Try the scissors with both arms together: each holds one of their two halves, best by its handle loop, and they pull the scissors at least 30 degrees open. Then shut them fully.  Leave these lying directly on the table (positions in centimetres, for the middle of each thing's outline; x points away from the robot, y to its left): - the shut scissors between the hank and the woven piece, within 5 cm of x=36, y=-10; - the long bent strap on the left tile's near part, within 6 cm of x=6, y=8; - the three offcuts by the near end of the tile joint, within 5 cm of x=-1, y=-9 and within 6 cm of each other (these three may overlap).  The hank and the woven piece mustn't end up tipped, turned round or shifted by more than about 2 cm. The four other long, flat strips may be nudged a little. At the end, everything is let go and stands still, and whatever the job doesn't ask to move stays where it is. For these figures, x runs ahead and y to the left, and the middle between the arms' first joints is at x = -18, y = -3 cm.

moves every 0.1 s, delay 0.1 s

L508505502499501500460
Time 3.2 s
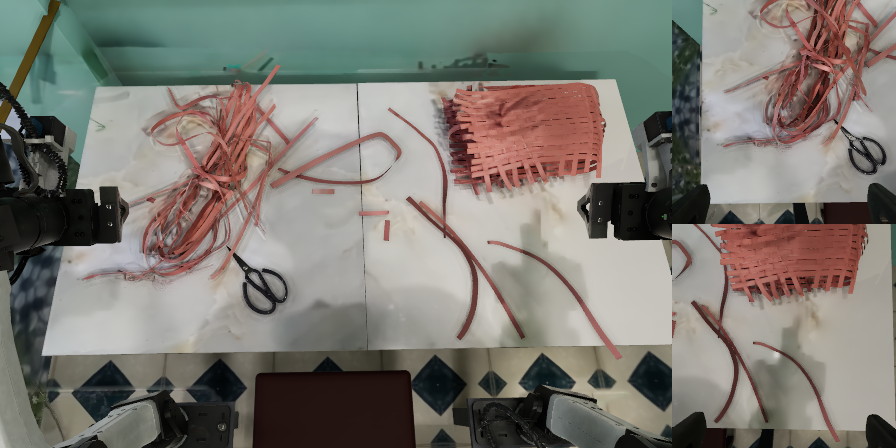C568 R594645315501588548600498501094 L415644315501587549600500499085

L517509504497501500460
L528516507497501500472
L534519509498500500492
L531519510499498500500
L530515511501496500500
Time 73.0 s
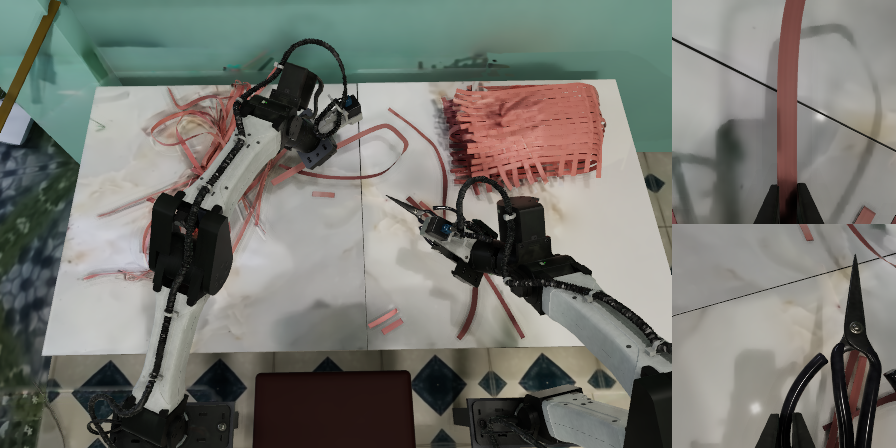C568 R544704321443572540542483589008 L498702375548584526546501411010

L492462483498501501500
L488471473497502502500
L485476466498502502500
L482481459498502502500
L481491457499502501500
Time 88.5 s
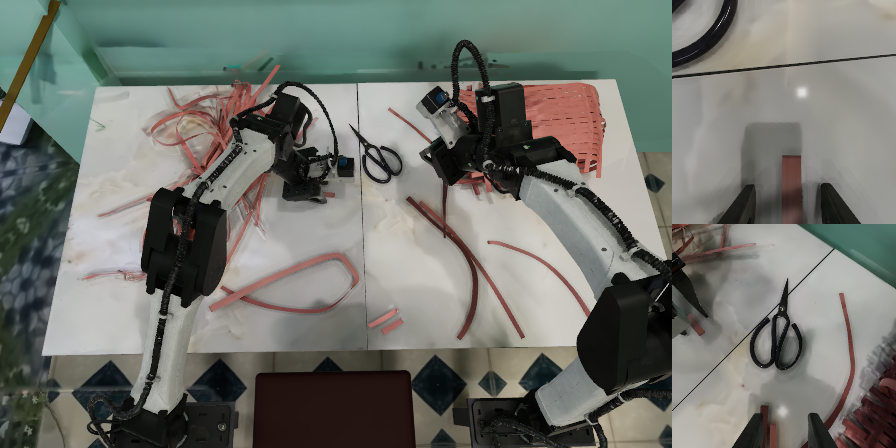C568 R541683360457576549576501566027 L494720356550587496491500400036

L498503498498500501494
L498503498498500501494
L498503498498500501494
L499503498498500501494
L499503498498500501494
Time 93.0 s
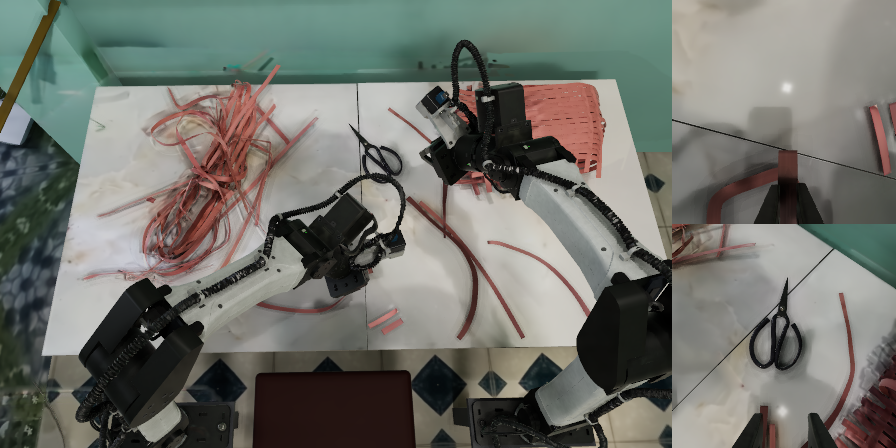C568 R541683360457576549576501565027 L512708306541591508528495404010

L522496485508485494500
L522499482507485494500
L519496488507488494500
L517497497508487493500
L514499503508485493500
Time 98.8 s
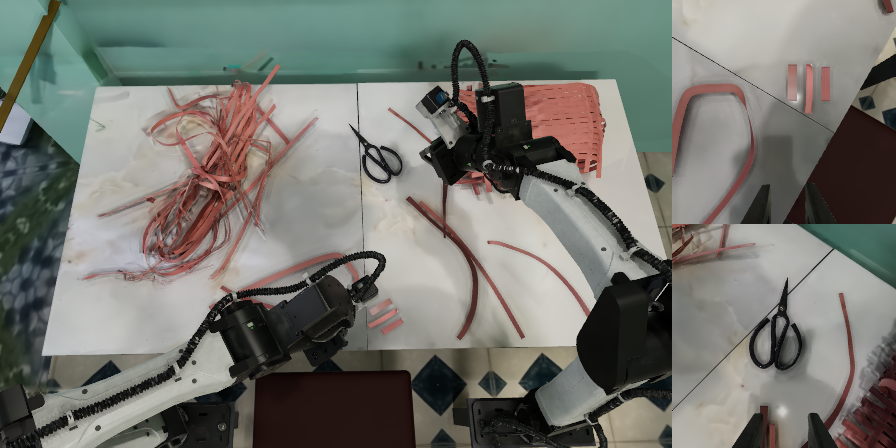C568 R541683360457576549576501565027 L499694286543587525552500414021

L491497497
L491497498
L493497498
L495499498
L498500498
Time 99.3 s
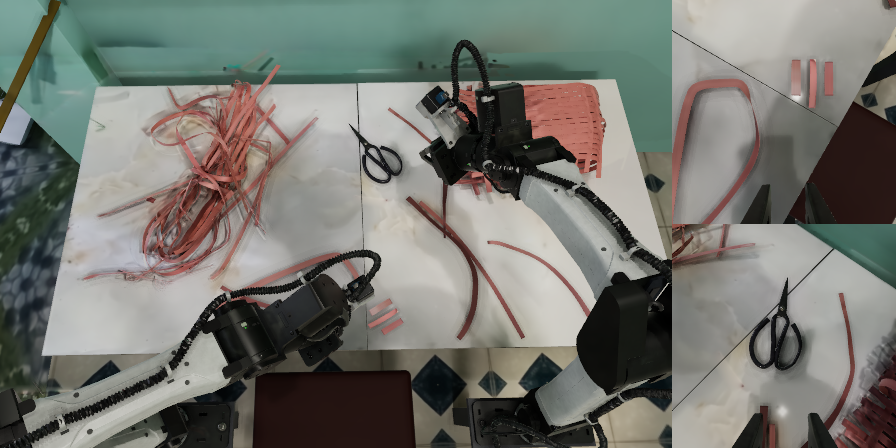C568 R541683360457576549576501565027 L497693286542587526551501414021

hold
hold
hold
hold
hold
hold
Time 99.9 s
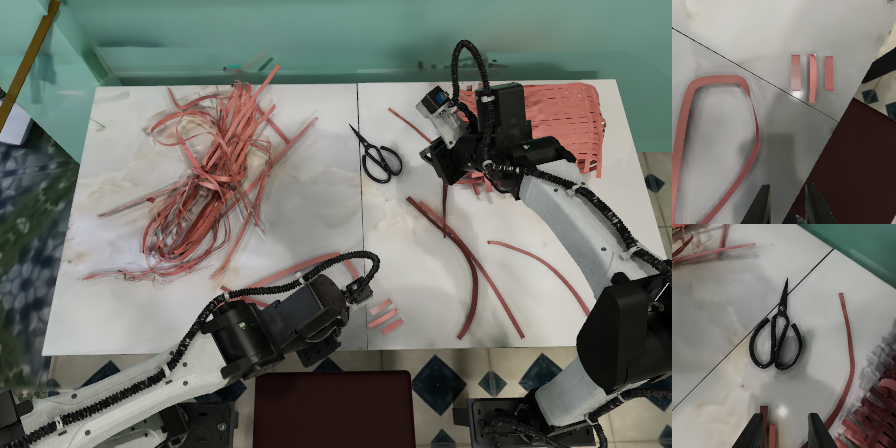C568 R541683360457576549576501565027 L497693285541588525550501414021

hold
hold
hold
hold
hold
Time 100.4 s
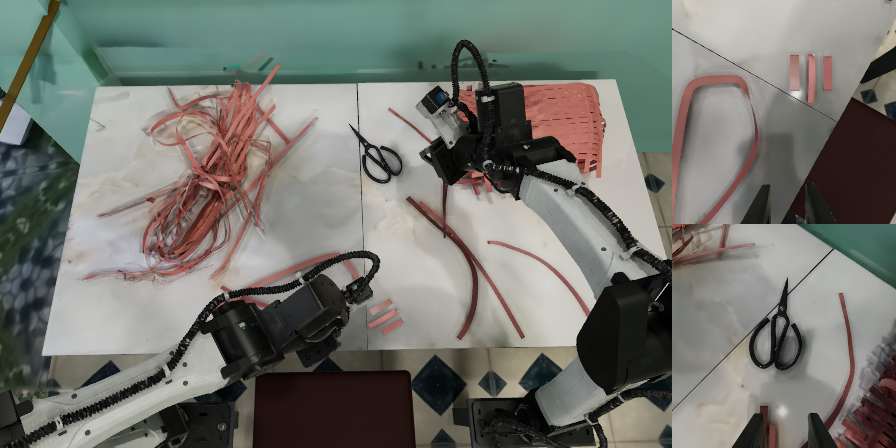C568 R541683360457576549576501565027 L497693285541588525550501413021

hold
hold
hold
hold
hold
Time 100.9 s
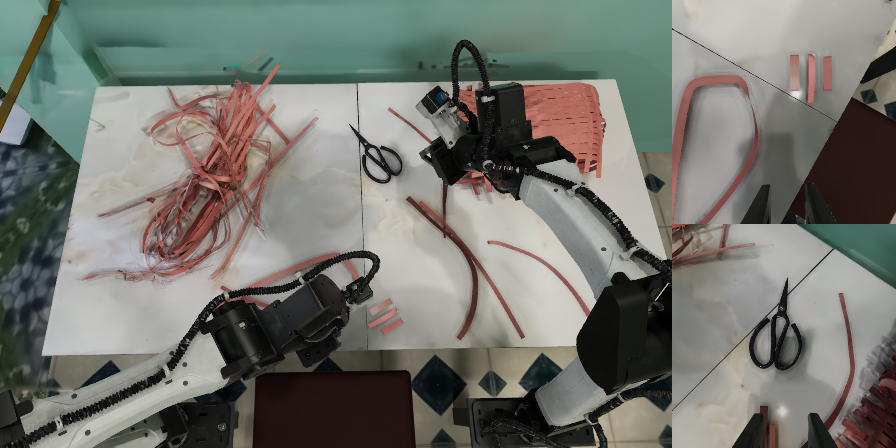C568 R541683360457576549576501565027 L497693285541588525550501413021

done
